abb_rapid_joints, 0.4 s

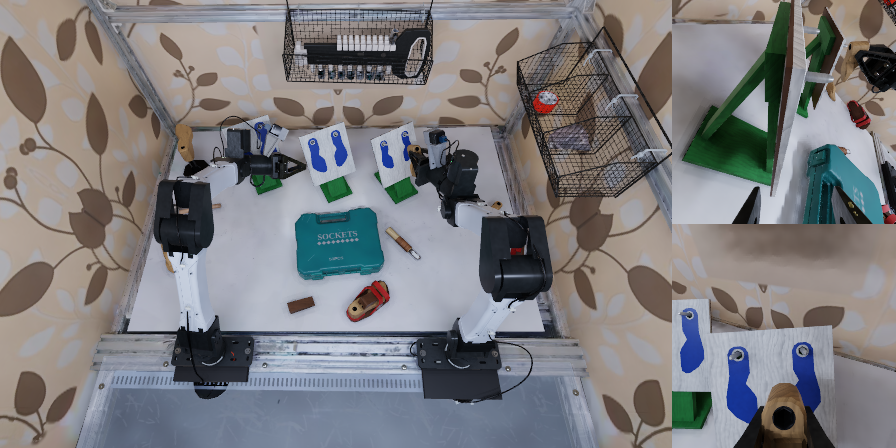R joints 2 102 53 35 -25 -4, 498 -219 185, 86 45 -23, 45 -89 -4, 24. L joints -6 128 89 -7 65 -2, 496 105 133, 20 -93 -31, -66 -36 66, 46. Camera -122 -27 947, 47 3 -88, 1 -100 -2
T_ROB_R: MoveAbsJ [1.7,102.3,52.7,34.8,-24.6,-4.2], vmax, fine, tool0;
T_ROB_R: g_MoveTo 23.5;
T_ROB_L: MoveAbsJ [-6.1,127.9,89.1,-6.5,64.9,-1.6], vmax, fine, tool0;
T_ROB_L: g_MoveTo 45.7;

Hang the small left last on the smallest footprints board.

T_ROB_R: MoveAbsJ [-0.7,108.6,57.7,43.2,-29.5,-4.7], vmax, fine, tool0;
T_ROB_R: g_MoveTo 0.0;
T_ROB_L: g_MoveTo 46.0;
